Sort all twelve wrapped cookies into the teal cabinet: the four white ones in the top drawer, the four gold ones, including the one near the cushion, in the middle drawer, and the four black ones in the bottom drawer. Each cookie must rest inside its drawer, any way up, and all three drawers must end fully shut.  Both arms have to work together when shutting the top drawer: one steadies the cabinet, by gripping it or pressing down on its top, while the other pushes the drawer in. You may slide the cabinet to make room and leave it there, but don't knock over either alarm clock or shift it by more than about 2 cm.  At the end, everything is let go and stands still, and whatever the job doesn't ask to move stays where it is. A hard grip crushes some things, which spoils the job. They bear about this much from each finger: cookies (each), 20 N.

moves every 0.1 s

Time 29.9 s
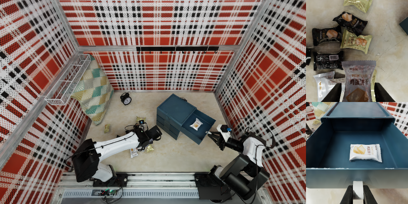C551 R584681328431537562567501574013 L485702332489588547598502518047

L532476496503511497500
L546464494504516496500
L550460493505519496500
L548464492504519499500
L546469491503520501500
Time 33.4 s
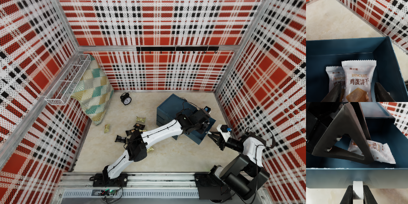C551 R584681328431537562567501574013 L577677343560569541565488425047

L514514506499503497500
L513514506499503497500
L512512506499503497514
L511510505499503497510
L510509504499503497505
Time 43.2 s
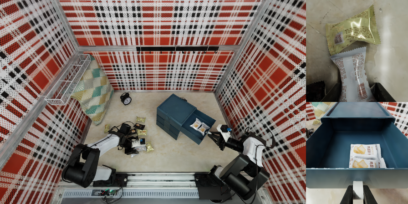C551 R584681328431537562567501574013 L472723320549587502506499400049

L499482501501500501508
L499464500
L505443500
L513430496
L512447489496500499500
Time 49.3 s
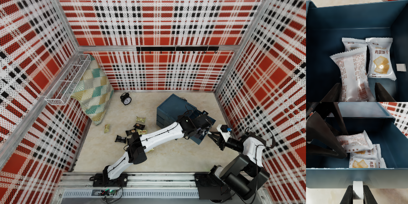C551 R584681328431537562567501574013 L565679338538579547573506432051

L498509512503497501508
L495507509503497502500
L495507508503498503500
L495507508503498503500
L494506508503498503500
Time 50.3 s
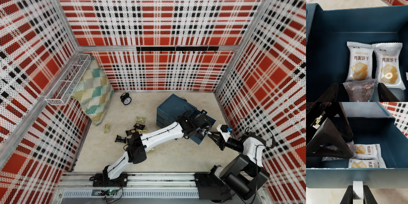C551 R584681328431537562567501574013 L565680341537578551575508434057

L498503499
L498503498
L499503498
L499503498
L500502498
L500502498
L500502498
L500502499
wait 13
L501483498504501497500
L503464496508501493500
L500447492512500489500
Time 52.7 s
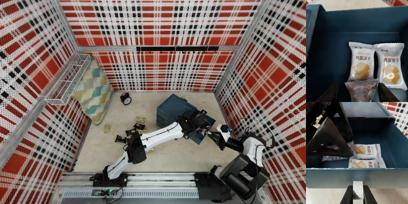C551 R584681328431537562567501574013 L564680341536577552575509435057

L498430487516500485500
L486434480512496486500
L480440479508491486500
L474449486505485485500
L468462489502482487500
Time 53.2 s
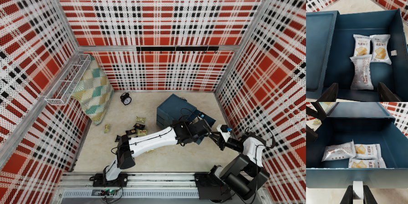C551 R584681328431537562567501574013 L555668331536573559577512438057

L463470490501480488500
L462472489501481488500
L462475488501480488500
L463478489500480488500
L463483491500480488500
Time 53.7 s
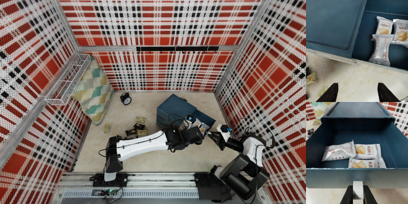C551 R584681328431537562567501574013 L538668324523576561588511454057

L463491495500480488500
L463497497500480488500
L466499498501481488500
L468500500501481487500
L470502500501481487500
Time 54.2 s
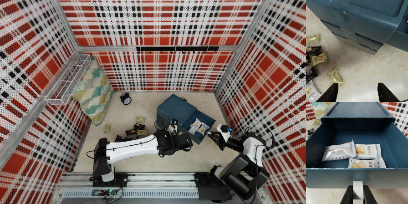C551 R584681328431537562567501574013 L521675321509579561595511471057

L471503501501482487500
L471504501502482488500
L471505501502482488500
L472505502502482488500
L472506503502481488500
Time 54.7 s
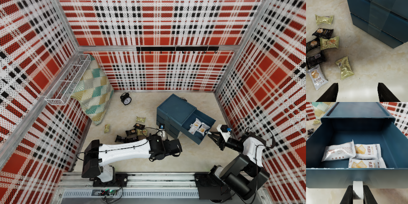C551 R584681328431537562567501574013 L506684318500581558599509488057

L471508504502481489500
L471509503501481489500
L470511503501482489504
L470512502500482489500
L472513501500482489500
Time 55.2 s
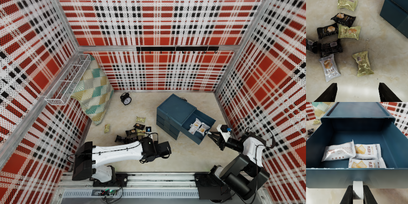C551 R584681328431537562567501574013 L490693316488583554599509508060

L474514500500482489500
L475515500500483489500
L475516500500483489500
L479514501500484489500
L485512502501485489500
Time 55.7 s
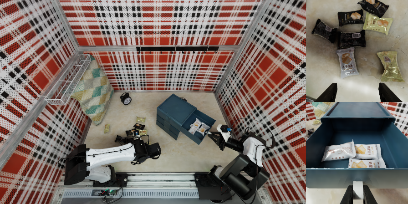C551 R584681328431537562567501574013 L475701314478585547596510525060

L490509503502487489500
L494507504502489490500
L497504504503491490500
L500502505503492490500
L504500506504494491500
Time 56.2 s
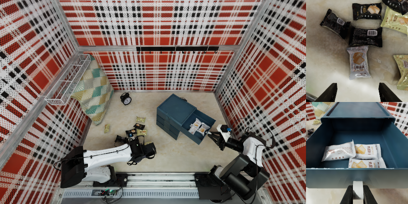C551 R584681328431537562567501574013 L468706313475587543593510535060

L505499507504495491500
L505499507504495491500
L503500506504494492500
L503500506504494492500
L504500506504495492500
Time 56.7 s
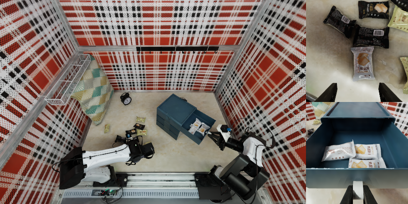C551 R584681328431537562567501574013 L466708313474587541592510538061

L506499507504496492500
L508497507504496492500
L510496508504497492500
L510495508504497492500
L511495508505497492500
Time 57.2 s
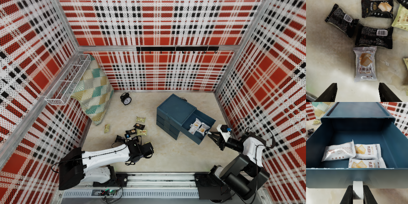C551 R584681328431537562567501574013 L465708312474588540592510539061

L511495508505498492500
L510495507504498493500
L507496506503498495500
L504497504502499498500
L503497502
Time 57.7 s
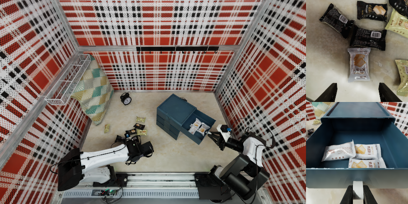C551 R584681328431537562567501574013 L467708314478588542591503541061

L502497502
L502498501
L501498501
hold
hold
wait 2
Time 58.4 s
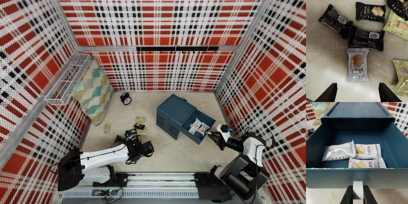C551 R584681328431537562567501574013 L467707314479588543591502542061

hold
hold
L496513507
L493526514
L491537518
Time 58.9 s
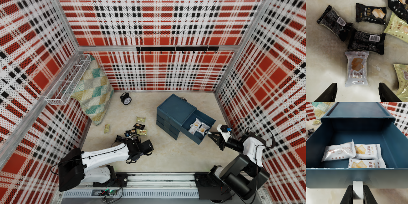C551 R584681328431537562567501574013 L466710317477588543590502543061

L493541513
L501538509501503498500
L505531506501503497500
L505525505501502497500
L504516504
